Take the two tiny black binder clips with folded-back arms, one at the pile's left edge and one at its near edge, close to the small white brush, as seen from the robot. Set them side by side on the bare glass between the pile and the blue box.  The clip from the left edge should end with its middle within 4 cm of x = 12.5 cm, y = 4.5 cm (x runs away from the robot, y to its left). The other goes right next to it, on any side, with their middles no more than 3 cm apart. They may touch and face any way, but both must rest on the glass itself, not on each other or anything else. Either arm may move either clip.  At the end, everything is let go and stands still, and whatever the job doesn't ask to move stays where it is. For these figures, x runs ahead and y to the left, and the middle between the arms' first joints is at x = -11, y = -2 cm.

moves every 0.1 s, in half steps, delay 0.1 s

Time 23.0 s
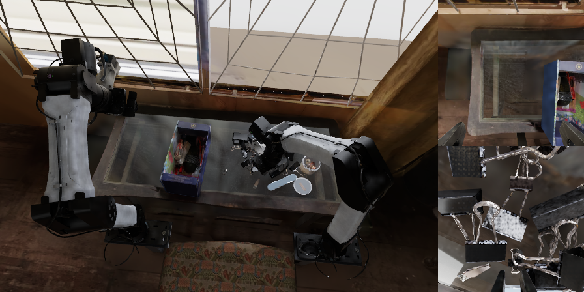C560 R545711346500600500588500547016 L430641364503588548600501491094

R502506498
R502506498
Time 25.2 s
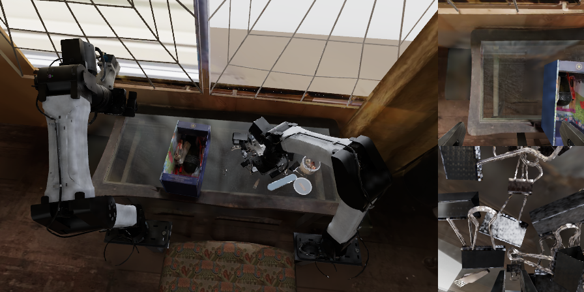C560 R545712346500600501588500547016 L430641364503588548600501491094

R500498502500500500489
hold
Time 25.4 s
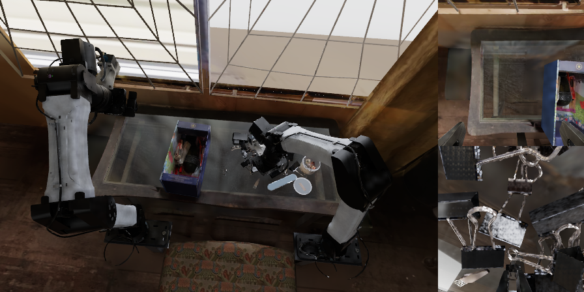C560 R545712346500600501588500547007 L430641364503588548600501491094

hold
hold
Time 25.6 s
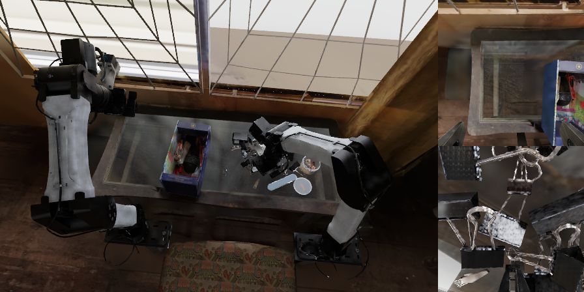C560 R545712346500600501588500547007 L430641364503588548600501491094

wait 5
R499498492498500498500
R499496484496500496500
R501496478494500494500
R501496480494502496500
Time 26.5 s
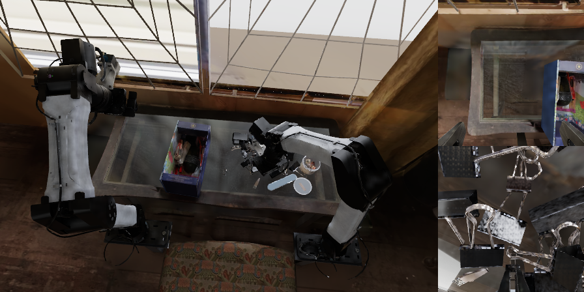C560 R546712345501600500588500547007 L430641364503588548600501491094

R499496480494502496500
R499494478496502496500
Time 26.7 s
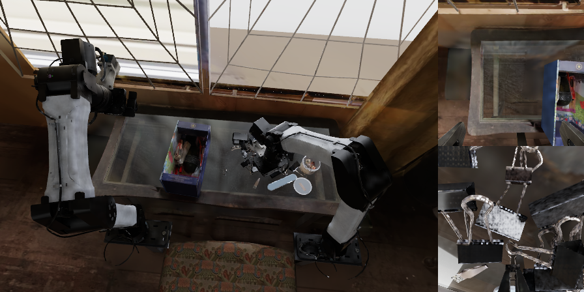C560 R546712344501600498588500547007 L430641364503588548600501491094

R498492476494500494500
R498492476496500496500
